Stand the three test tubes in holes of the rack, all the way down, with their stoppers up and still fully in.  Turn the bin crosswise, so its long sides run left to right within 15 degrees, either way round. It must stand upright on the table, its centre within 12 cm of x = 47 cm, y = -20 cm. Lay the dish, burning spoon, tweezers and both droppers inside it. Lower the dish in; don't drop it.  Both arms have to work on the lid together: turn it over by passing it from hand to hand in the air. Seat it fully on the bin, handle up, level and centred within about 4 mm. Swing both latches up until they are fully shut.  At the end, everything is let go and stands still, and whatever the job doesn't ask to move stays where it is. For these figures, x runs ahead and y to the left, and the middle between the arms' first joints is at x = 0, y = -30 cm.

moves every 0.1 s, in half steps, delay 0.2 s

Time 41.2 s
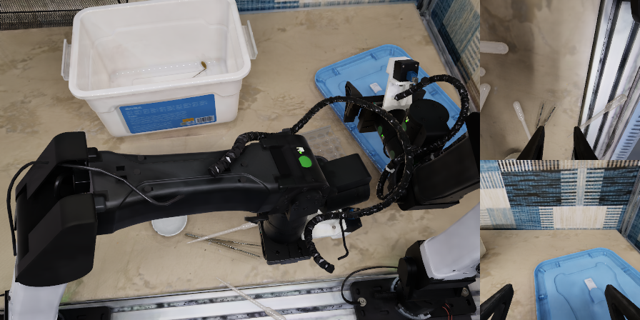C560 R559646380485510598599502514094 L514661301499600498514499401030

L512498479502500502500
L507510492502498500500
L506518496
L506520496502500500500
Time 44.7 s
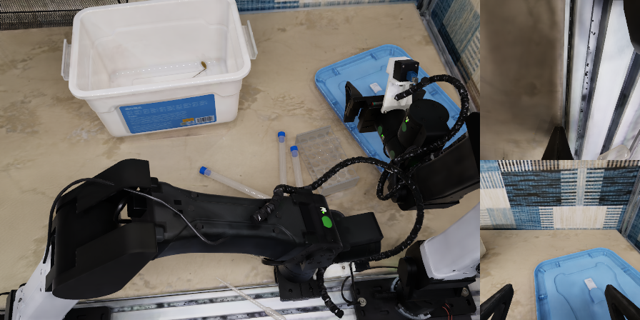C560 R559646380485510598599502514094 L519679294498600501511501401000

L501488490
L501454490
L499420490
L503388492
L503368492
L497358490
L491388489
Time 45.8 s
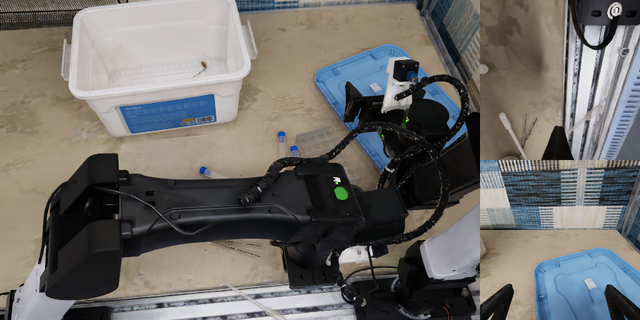C560 R559646380485510598599502514094 L520662294497600500511501401000

L501462492496502494500
L503464492499500492500
L504468496499500492500
L504482498
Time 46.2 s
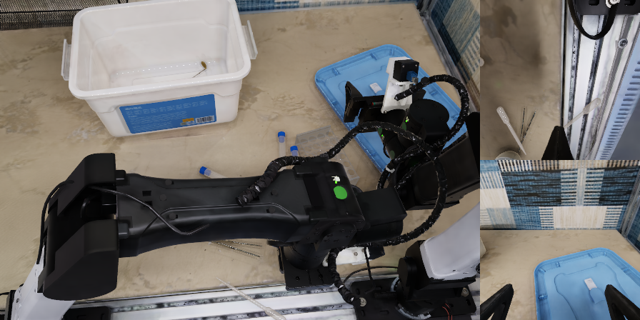C560 R559646380485510598599502514094 L519660293495600499511500401000

L502496500
L502506500
L500508502
L500506502
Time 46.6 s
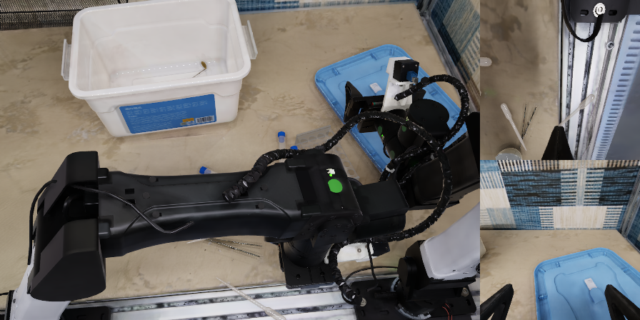C560 R559646380485510598599502514094 L519656293499600499510499401000

L500506502
L500508502
L500506502
L500506502
L500506502
L500506502
L500506502
L500506502
L500506500
L500506500
L500506500
L498506500
L487506491500516502530
L475508482502534502530
L464506475502548502519
L464490471502556496500
L472470472503560488500
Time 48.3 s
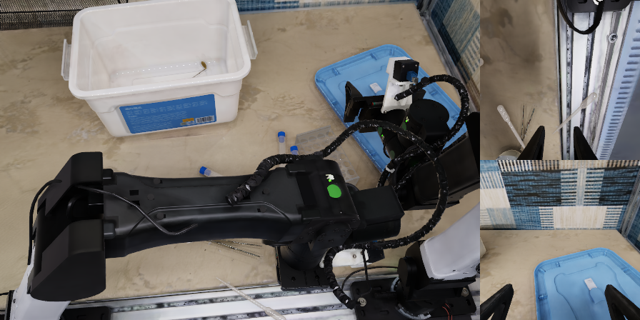C560 R559646380485510598599502514094 L516660291495600498504498400029

L474466472503560486500
L474476472503562488500
L470488472503562490500
L479506478503550492500
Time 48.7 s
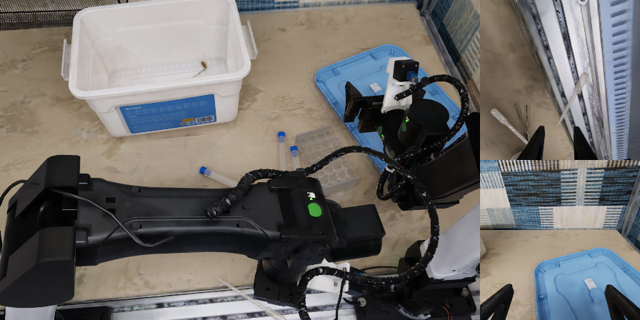C560 R559646380485510598599502514094 L510660287494600498478497403029

L489512487503536492500
L500514494503526490500
L504510494503520490500
L504504494503516490500
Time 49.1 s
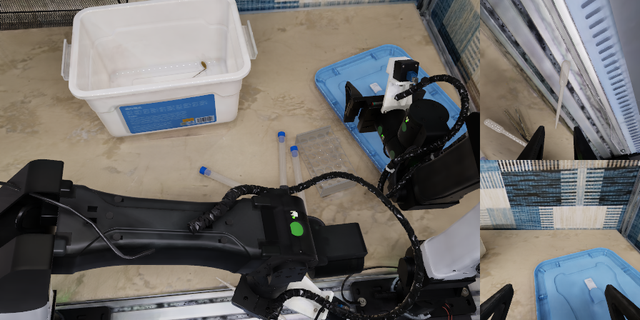C560 R559646380485510598599502514094 L505663283493600499458496410029

L504500494503514490500
L502500496503512490500
L500500496503512492500
L500500496503512492500
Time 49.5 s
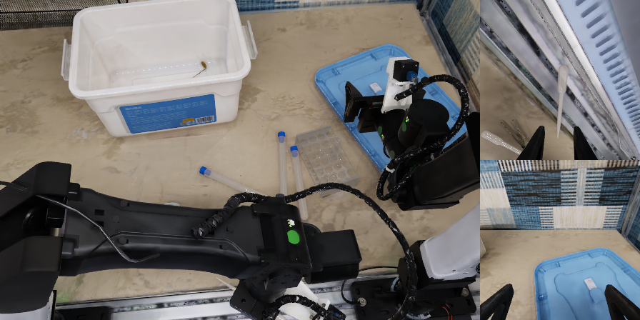C560 R559646380485510598599502514094 L505667283494600499453496412029

L502492496503510490500
L502488496503508492500
L504484496503506492500
L504480496503506492500
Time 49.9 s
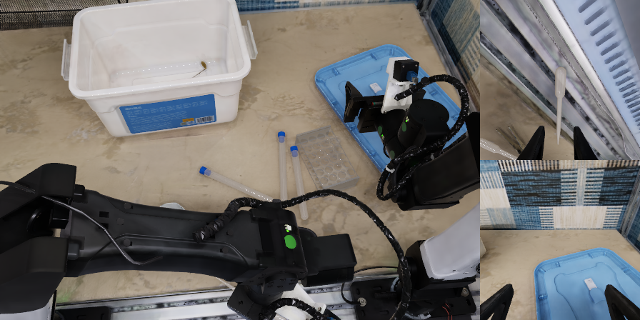C560 R559646380485510598599502514094 L505670283494600499450496413029

L504480496503506492500
L502480498503506492500
L502484498502504494500
L500490500
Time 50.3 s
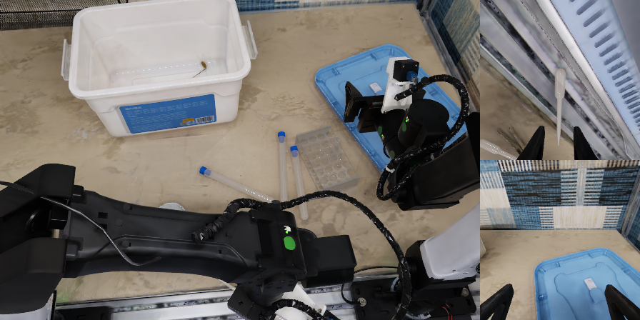C560 R559646380485510598599502514094 L505669282495600500449497414029

hold
hold
hold
hold
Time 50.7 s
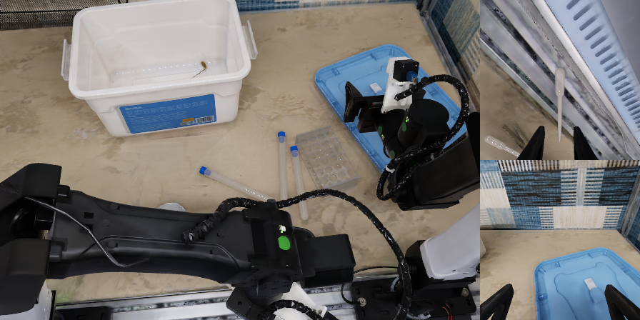C560 R559646380485510598599502514094 L506667282498600500448499415029

L500522500
L500540500
L502550500
L506546500
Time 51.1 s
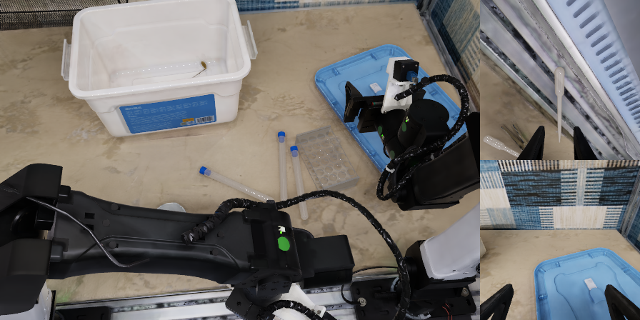C560 R559646380485510598599502514094 L505668282497600501448499415029

L510544503
L508544503
L506546502
L504538502
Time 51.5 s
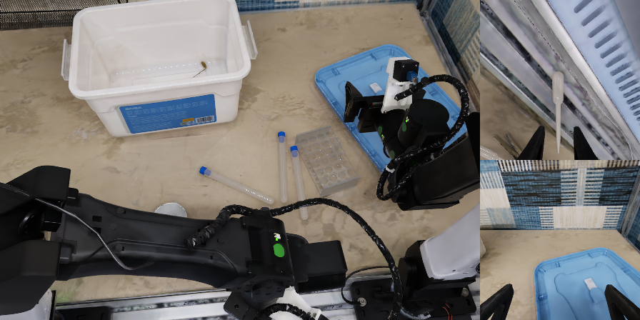C560 R559646380485510598599502514094 L505673282499600501448500415029

L502536502
L502534502
L500538502
L498540502
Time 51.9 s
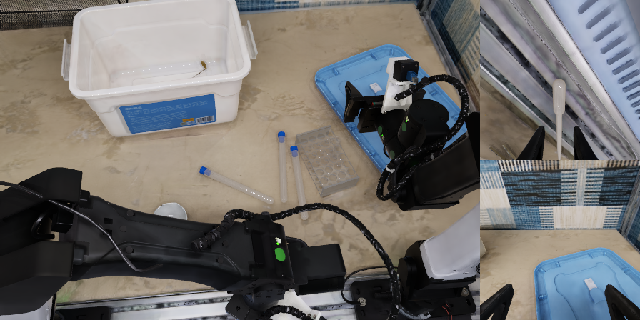C560 R559646380485510598599502514094 L505675282499600501448500415029

L498534502
L498528502
L500524502
L498522502
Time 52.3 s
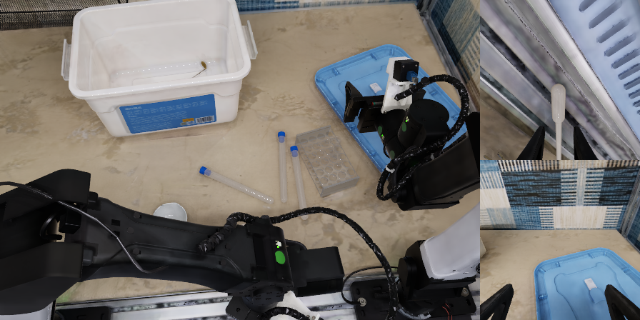C560 R559646380485510598599502514094 L505678282499600501447500415029

L496522502
L496522502
L496520502
L498510502
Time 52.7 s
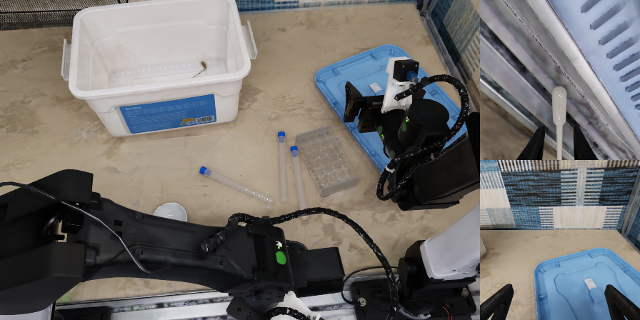C560 R559646380485510598599502514094 L506679282499600501447500415029

L500506502
L500506500
L500506500498500500470
L500506500498500500470
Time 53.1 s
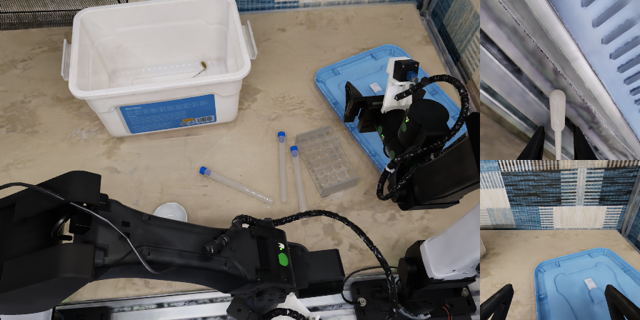C560 R559646380485510598599502514094 L505680282498600501447499415029

L502506502500500500490
L502506502
L502506502
L502506502
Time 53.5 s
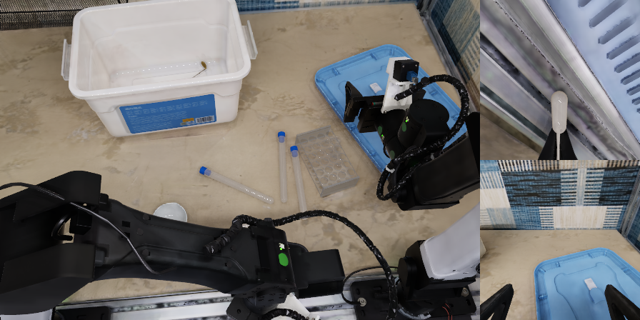C560 R559646380485510598599502514094 L505680282497600500447499415004

L500458500
L500412500
L502368502
L502334502
L492364499
L480408499
L470454496
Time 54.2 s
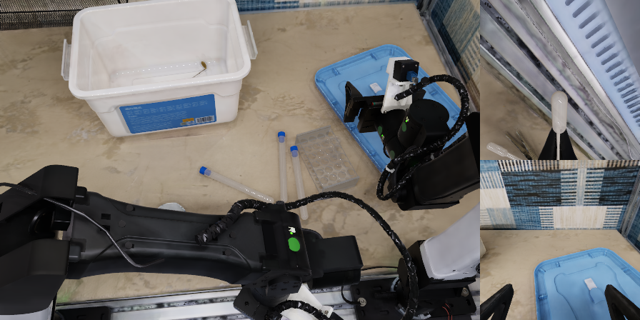C560 R559646380485510598599502514094 L509666282498600500447500415004

L476470498
L488470499
L492470499
L496470500
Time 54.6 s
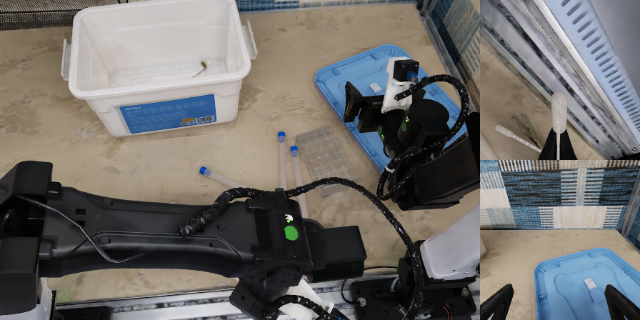C560 R559646380485510598599502514094 L506661282496600500447498415004

L502474500500500494496
L504480500
L504492500
hold
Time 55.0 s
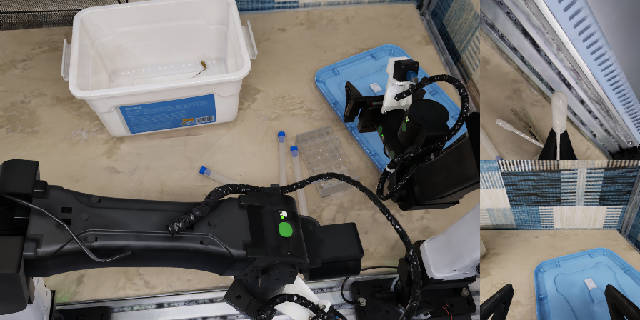C560 R559646380485510598599502514094 L505659282496600500447498415004

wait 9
L490494525504492498496
L478484553506484496496
L467474574510478497496
L467478564510482497496
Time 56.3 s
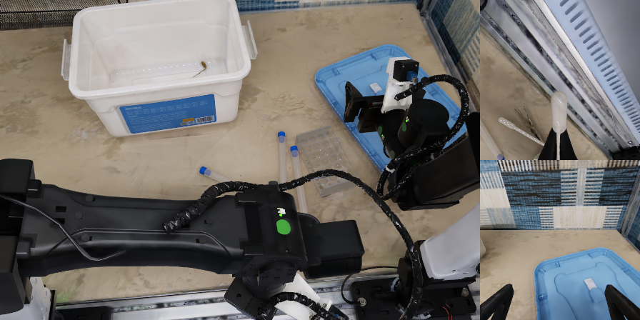C560 R559646380485510598599502514094 L505657283498600500448499414004

L466478560512482499496
L460482561512482501496
L455480571512478501496
L460484559510482503496
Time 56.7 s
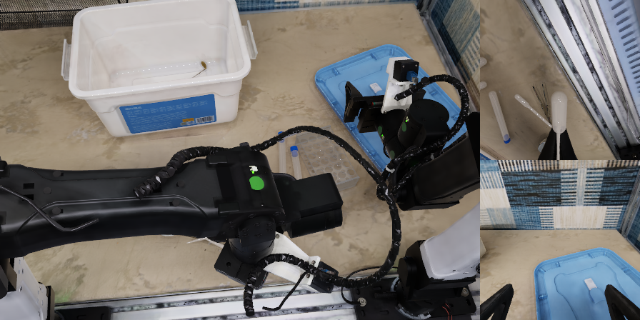C560 R559646380485510598599502514094 L502652294502600505458505409004

L460482559510482503496
L460482561510482503496
L457476571510480501496
L466478560510484499496
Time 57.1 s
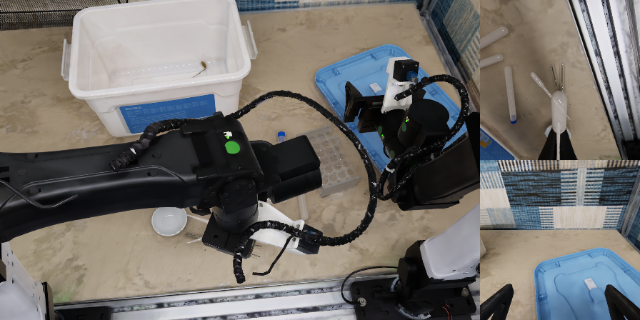C560 R559646380485510598599502514094 L497649305501600510469510406004

L468472560512484499496
L469470564512484497496
L467464574514482497496
L474468562512484497496
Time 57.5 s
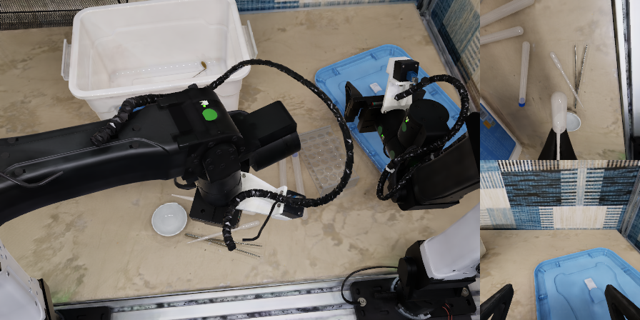C560 R559646380485510598599502514094 L491647315500599514479514403004

L474466560512484497496
L471466564512484497496
L467462574514480497496
L472468562512484497496
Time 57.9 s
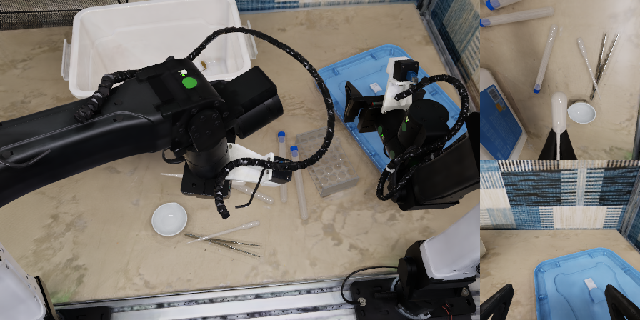C560 R559646380485510598599502514094 L487643325500598519489519402004

L472470562512484499496
L471472564510484499496
L469468576512480497496
L473480564510484499496
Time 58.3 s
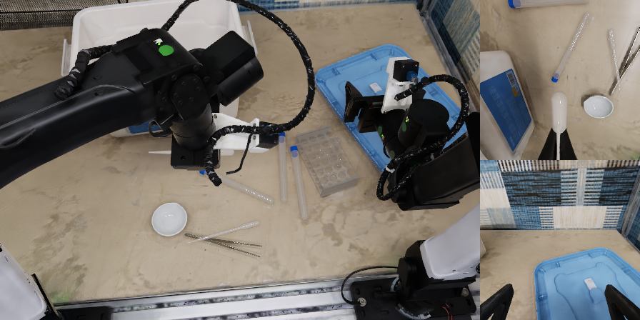C560 R559646380485510598599502514094 L482639334500597523499523403004

L473488564508484503496
L475490568508484503496
L472484580510480501496
L475490564508484503496
